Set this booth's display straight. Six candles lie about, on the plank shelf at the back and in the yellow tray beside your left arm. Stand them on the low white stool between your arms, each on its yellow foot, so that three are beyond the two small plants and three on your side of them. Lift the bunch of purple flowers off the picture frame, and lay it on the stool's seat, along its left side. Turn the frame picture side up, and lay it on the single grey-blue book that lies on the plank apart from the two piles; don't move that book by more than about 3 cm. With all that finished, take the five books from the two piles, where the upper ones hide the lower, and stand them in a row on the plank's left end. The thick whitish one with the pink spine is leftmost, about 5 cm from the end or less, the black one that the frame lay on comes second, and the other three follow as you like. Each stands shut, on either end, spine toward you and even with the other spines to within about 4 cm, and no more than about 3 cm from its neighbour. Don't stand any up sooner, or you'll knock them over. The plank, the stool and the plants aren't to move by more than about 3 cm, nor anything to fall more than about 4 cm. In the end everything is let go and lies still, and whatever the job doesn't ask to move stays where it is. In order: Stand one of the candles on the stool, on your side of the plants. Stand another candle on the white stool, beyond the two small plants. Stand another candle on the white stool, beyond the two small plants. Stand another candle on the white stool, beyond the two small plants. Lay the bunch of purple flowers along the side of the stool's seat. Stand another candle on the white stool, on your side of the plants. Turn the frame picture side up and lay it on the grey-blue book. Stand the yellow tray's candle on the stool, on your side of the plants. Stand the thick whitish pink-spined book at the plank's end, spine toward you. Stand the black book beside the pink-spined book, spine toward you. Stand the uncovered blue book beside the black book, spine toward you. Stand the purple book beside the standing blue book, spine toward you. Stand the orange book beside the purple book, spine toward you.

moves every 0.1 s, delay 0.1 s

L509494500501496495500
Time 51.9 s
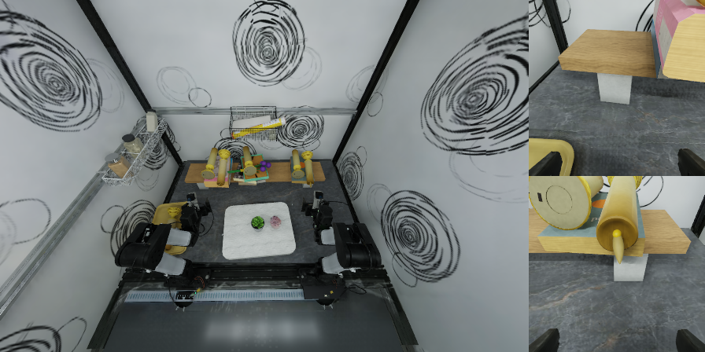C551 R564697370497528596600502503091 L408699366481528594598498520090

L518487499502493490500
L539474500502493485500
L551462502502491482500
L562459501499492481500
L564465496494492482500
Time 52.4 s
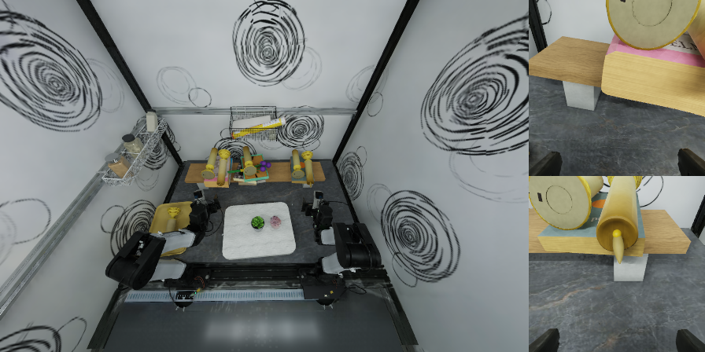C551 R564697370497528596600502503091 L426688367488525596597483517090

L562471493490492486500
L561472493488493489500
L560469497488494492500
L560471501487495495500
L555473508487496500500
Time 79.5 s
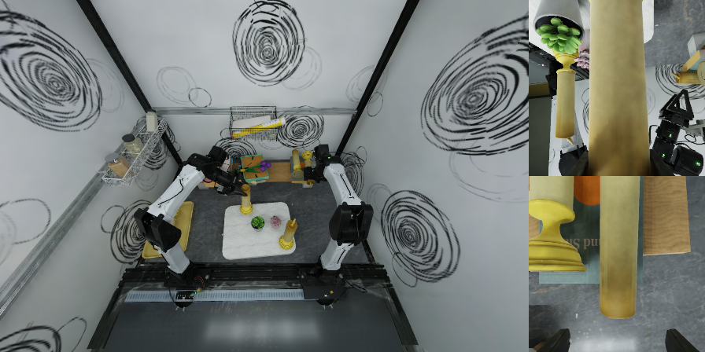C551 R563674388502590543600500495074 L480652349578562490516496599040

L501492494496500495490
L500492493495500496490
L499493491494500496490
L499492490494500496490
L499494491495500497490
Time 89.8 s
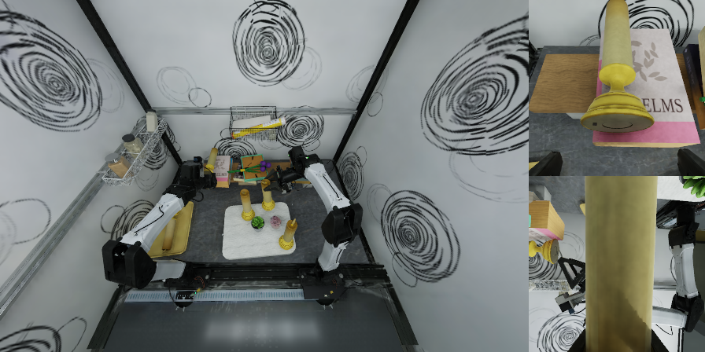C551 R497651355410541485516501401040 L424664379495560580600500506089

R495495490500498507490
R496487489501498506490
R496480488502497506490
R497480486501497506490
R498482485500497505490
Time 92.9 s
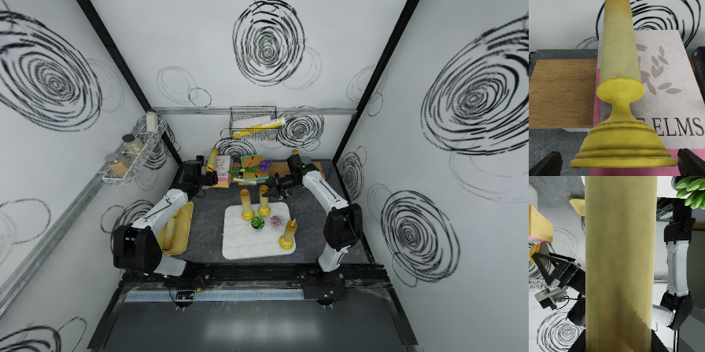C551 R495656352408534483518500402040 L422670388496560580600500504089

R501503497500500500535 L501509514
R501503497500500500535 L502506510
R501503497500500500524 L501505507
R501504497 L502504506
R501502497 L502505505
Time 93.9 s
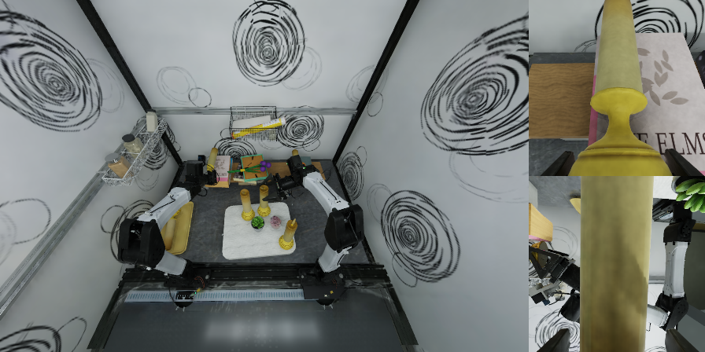C551 R495657351408534483518501402074 L422673392496558581600500504070

L500500501500500500484
L500500501500500500484
R507498501502499500500
R515495502506498501500
R524491504505498501500
R531488508504499501500
R528491507498500500500 L500494498
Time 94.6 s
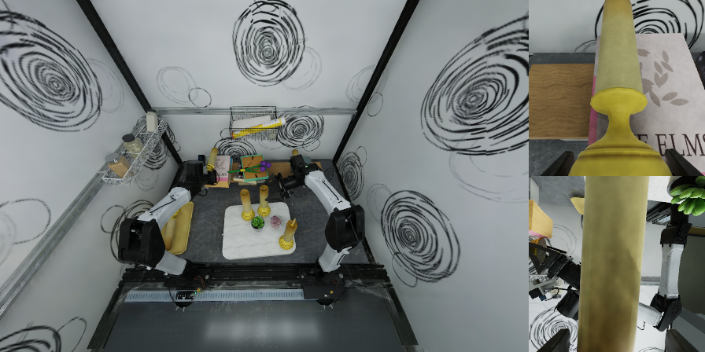C551 R499655351408535484520507402074 L422673392496558581600500504070

R524497503491501499500 L500488496
R514501498490500499500 L500479493
R507501498492500500500 L500470491
R504501499494500501500 L500466489
R502501502496500501500 L500465488
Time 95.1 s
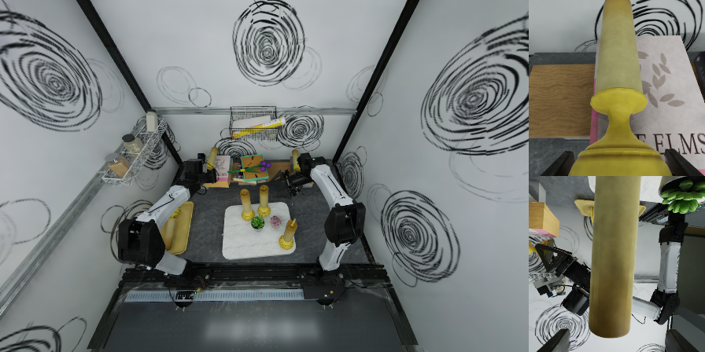C551 R506653352408536484519504402074 L423670392497560580600500504070

R502501503496500501500 L500472488
R502501504497500501500 L500480490
R502502504497501501500 L500487492
R502501502 L500488493
L500486494
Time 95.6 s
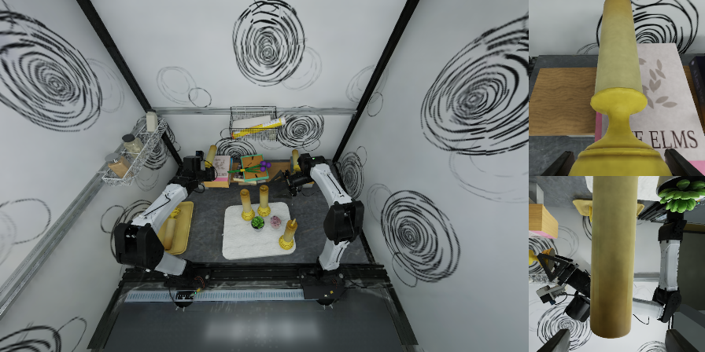C551 R506653353408535483519502402074 L422665390497561579600500504070

L499486496
L500489498
L500494500
hold
hold
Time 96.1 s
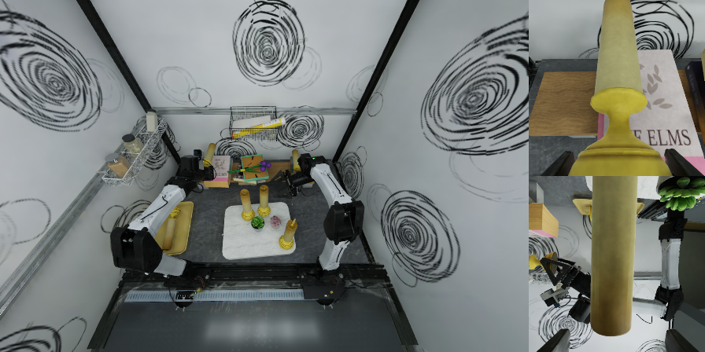C551 R507653353408534483519501402074 L422661389497559581600500504070

hold
R505495503508500497500 L512498491498506498490
R510490506516501494500 L523495482496513495490
R515477511530502491500 L538487465494521491490
R518465514541502488500 L548480454493526488490
R514456519552502487500 L556474446494530486490
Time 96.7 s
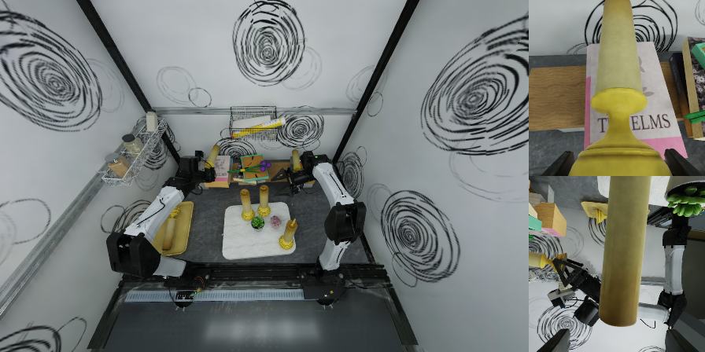C551 R509650355409539488517511402074 L428659384507561579600495495070

R508453524556501486500 L559473443494532485490
R497460532558501484505 L558475446496532486490
R489465541558500483505 L557475450497532486490
R474470546559500483500 L551477458499528488490
R465469550560500484500 L545478465500524490490
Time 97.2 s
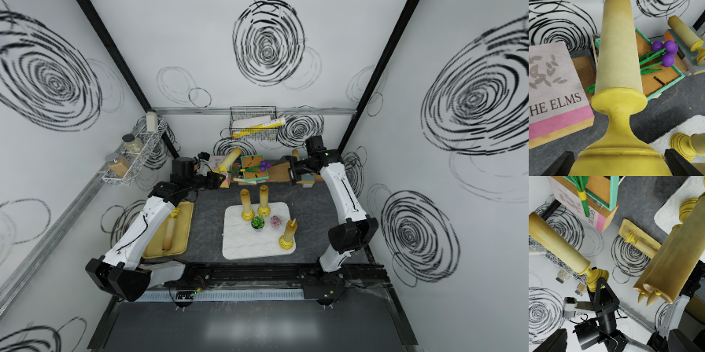C551 R509636363415550514524561425078 L448645365544557570590479461070

R458473549554500488500 L534484474501518493490
R455474547548501492500 L525488482501514495490
R462481542535502496500 L515495489500509497490
R469487536526502499500 L509498494500506498490
R483486528519503500500 L506500496500505499490
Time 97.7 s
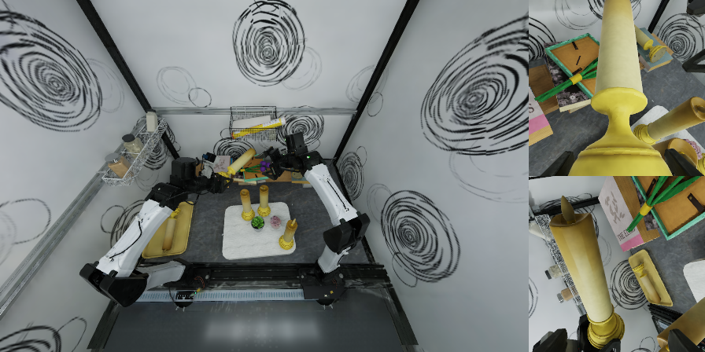C551 R492634373419549531536584460078 L458639357559552563580474446070

R491482521516503501500 L505501496500505499490
R496479515514503501500 L505501497500504499490
R496479513514503501500 L505501497500504499490
R496481512513502501500 L504501498500503499490
R496483511512502501500 L503501498
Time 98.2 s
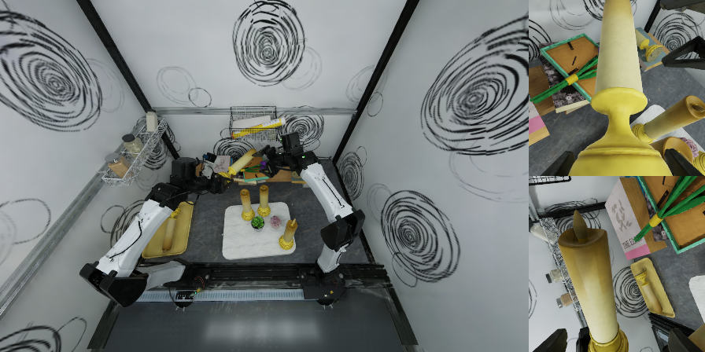C551 R489634377419548534536586464078 L459638357560551561579473444070

R497484509510502501500 L502502499
R498488507508501501500 L501502500
R499492504505501501500 L500502500
R500496502 L500502501
L500502501
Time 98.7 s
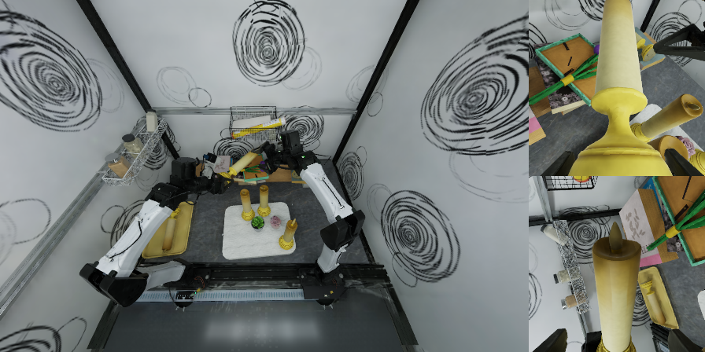C551 R488630379419543540534590473078 L459638356562551560578473443070

L500502501
R500501498
R500501498
R500501498
R500501498
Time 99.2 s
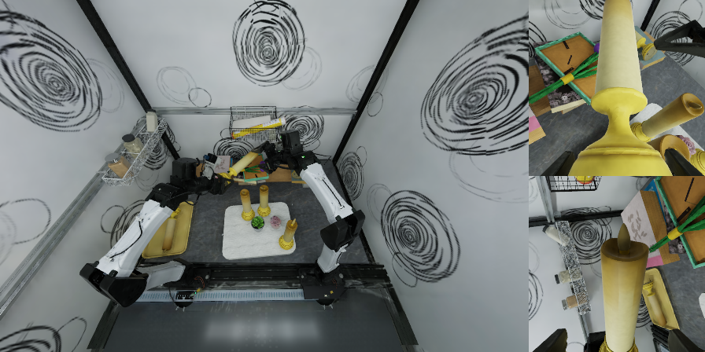C551 R488629380419543540534590473078 L459639356562551560578473443070

R500501498
R500501498
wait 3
R493506504
R486510509499501499500
R478514512
R475518517
R476516519
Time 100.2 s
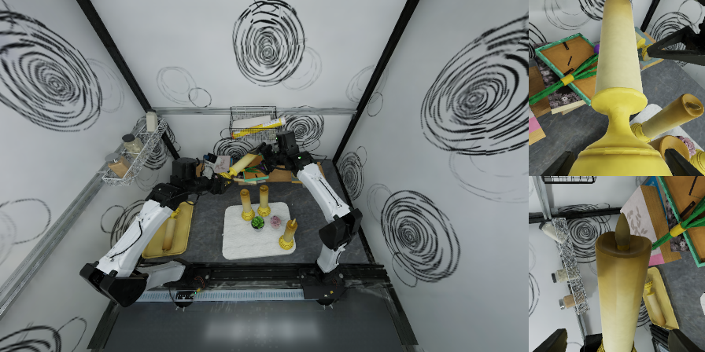C551 R484632379419544539536589473079 L459639356562551560578473443070

R480510518
R483504516502502502500
R485501514502501502500
R489500512502501502500
R493499510
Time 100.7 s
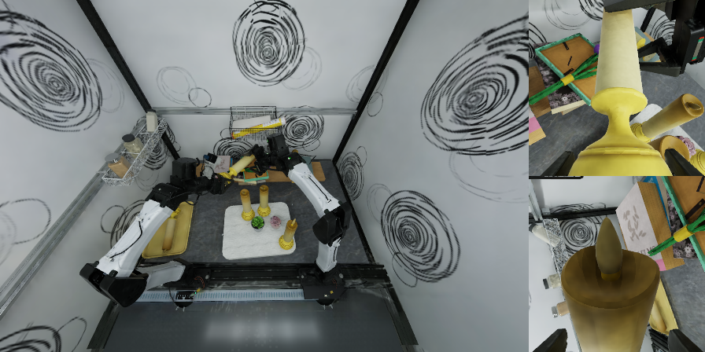C551 R477637383419545539536589472079 L459639356562551560578473443070

R496500508501501501460
R497500507501501501460
R497500507500501501465
R497501506500501501484
R498501506500501501485
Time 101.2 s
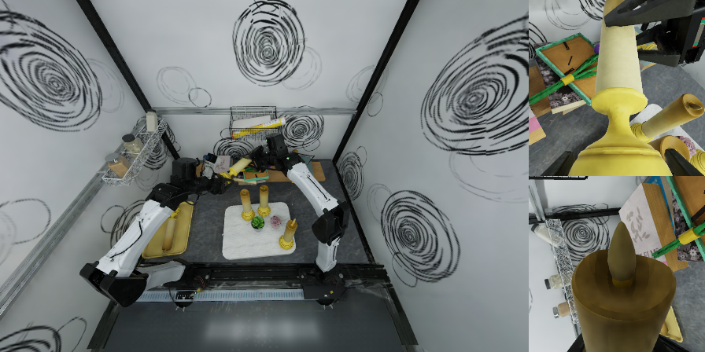C551 R476636384419544539536590474041 L459639356562551560578473443070

R499501505500501501485
R499501504500501500485
R500501504
R501501503 L501500499
R501501502 L502500498
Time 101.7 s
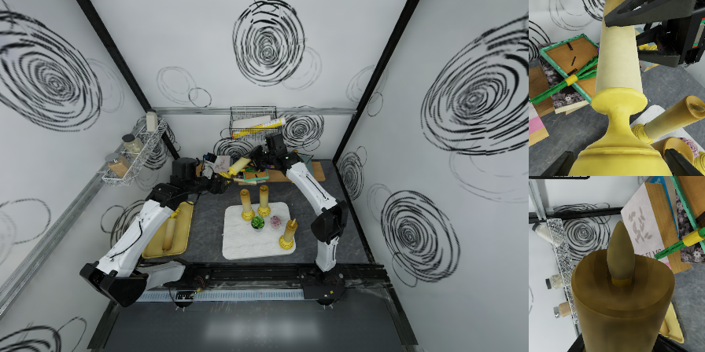C551 R475637384419543539535590474041 L459639357560551561579474444070

R502501502 L502500498
R502501502 L502500498
R502501502 L502500498
R501501502 L502500498
R501501502 L502500498
R501500502 L502500498
R501501502 L502500498
R501500502 L502500498
R501501501 L502500498
R501500501 L502500498
L502500498
L502500498499502500521
L502500498499502500521
L501500499499501500516
R500498498 L497501502
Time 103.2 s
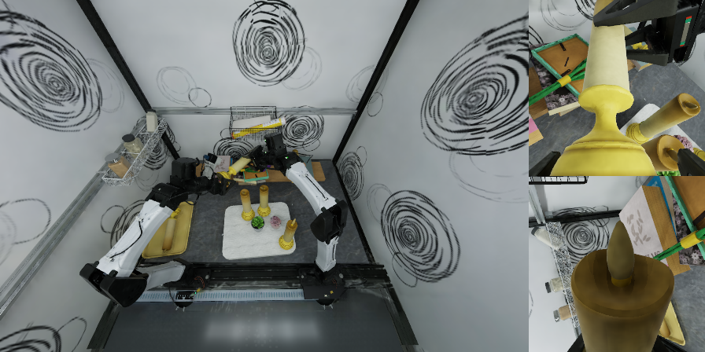C551 R475637385420544540535590472041 L460638356563550559576473441089

R500498498 L497501502
R500499498 L497501502
R500498498 L489493492500499501500
R499499498 L481486483
R500499498 L475481478
L473478477501498500500
R509490493498497503490 L480485484
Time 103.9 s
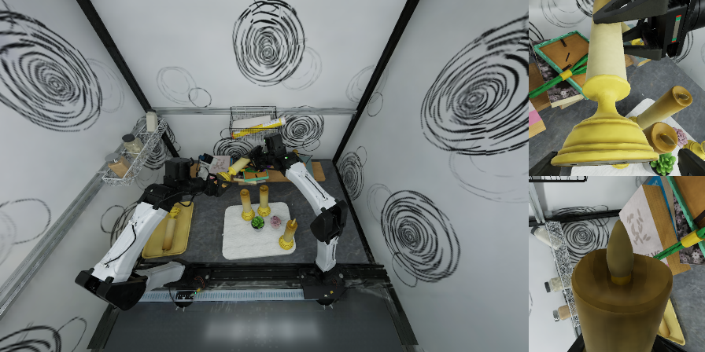C551 R475637385420544540535589473041 L456635351564551558576472441090

R518481486496495506490 L488496493
R536468475494494509490 L490509506491488497489
R549456461493492511490 L489514516483478492489
R558451445506486506490 L489517526476467485482
R560452434518481501490 L489521533471460481487
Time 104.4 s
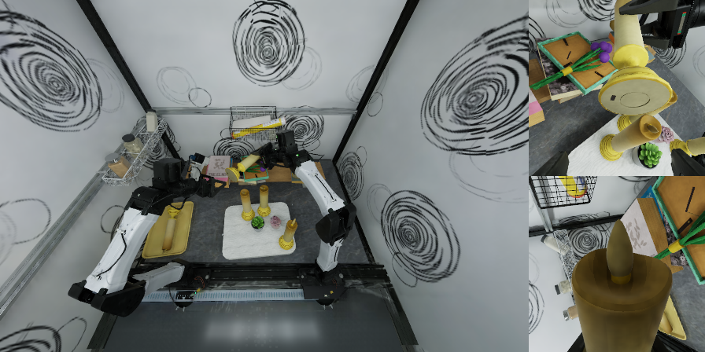C551 R488632385419541541531590470041 L453632348563550559577463449076

R557470429531477492490 L490521538470455478482
R553486430538475486490 L490518540471453476488
R543504440542477481490 L490515541474451475482
R535513449543479480490 L490515541476450474488
R524519459543481479490 L491516541477449474482
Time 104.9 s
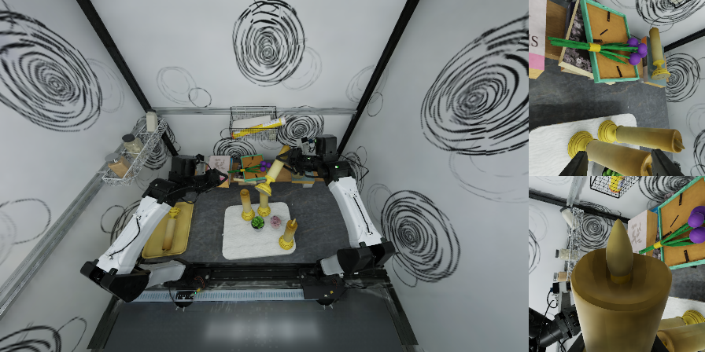C551 R515622366418536545546588512040 L455640358551561561574433506047

R517519467545482479490 L491516541478449473488
R510518477547484478490 L491517541479449473494
R507518483549486477490 L491519540481449473500
R502520491549490477490 L493522541482449473500
R500522497550493477490 L494525542483451474500
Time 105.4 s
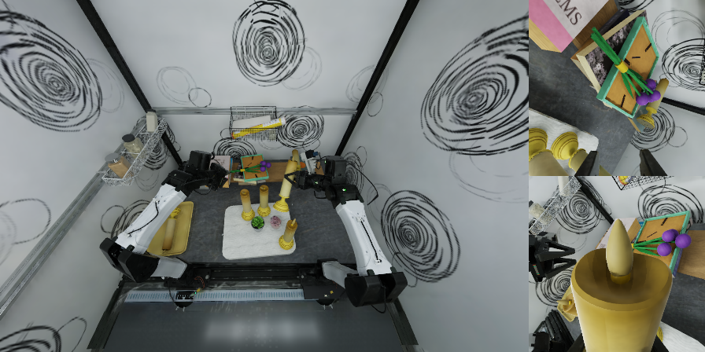C551 R523634357422536552562554556040 L456648369537567564533426559032

R493527498547496481490 L497528544488459481500
R485531498544497486490 L499531545492468487500
R479531493535496493490 L498528540497478493500
R478526491528495498490 L497524535500484497500
R485513494522496501490 L493512525503489500500
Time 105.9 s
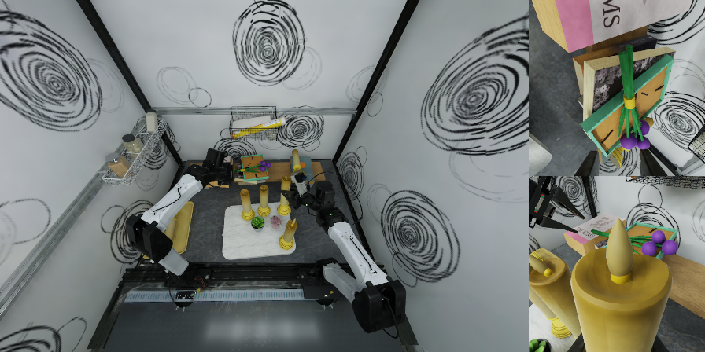C551 R519658355427527562567510574040 L460661383529572563493436577032

R491505496517496502490 L490505518504491501500
R495493497513497502490 L488502513503492502500
R495491496509496502490 L487504511502492503500
R494493495505496502490 L487505510502492504500
R495498494503496501490 L487505510502492504500
